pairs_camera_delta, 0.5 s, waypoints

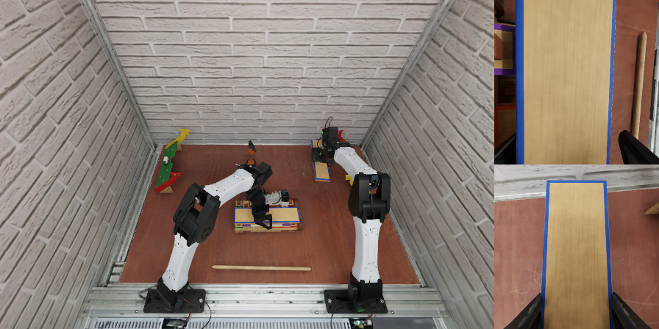R 355 -34 1080, 7 9 99, 99 7 -7, 63. L 81 213 888, 40 78 49, 2 53 -85, 87. Camera 903, 0 -63 -78

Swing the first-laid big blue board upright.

R: position x=+0 y=+0 z=+0 grip=-41 | L: position x=-1 y=-3 z=-40 rotation rx=-2.9 ry=+0.0 rz=-0.6 grip=+1
